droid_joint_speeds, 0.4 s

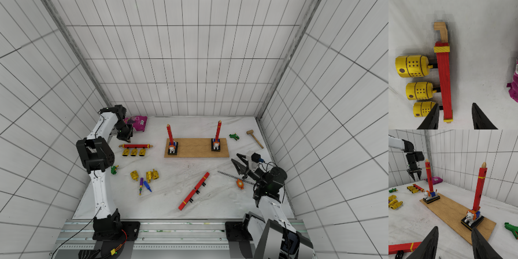R joints -27 60 11 46 -69 -3, 276 -264 187, 74 67 -3, 67 -74 0, 41. L joints 8 137 130 -79 2 -81, 477 361 77, 6 -1 -100, 100 -2 6, 43. Camera -47 -62 794, 64 1 -77, 0 -100 -1

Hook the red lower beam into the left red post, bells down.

[0.00, 0.00, 0.00, 0.00, 0.00, 0.00, 0.55, 0.00, 0.02, 0.03, -0.02, 0.00, 0.00, 0.55]
